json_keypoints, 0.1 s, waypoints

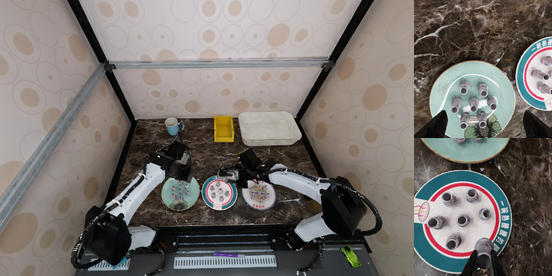R 250 -39 95, 15 55 -82, 99 -3 16, 15. L 265 179 142, 30 -19 -93, -33 -94 9, 79. Camera -107 76 877, 62 -1 -78, -2 -100 0
{"right": {"points": [232.0, -105.0, 192.9, 232.8, -38.2, 91.7, 266.9, -39.1, 97.3]}, "left": {"points": [228.6, 201.9, 254.6, 248.1, 132.4, 146.7, 281.0, 225.5, 138.2]}}

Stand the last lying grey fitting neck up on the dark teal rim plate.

{"right": {"points": [239.6, -102.6, 191.9, 235.0, -35.2, 91.7, 263.4, -34.4, 95.0]}, "left": {"points": [223.6, 202.4, 256.2, 246.3, 139.0, 144.8, 283.9, 232.2, 144.8]}}
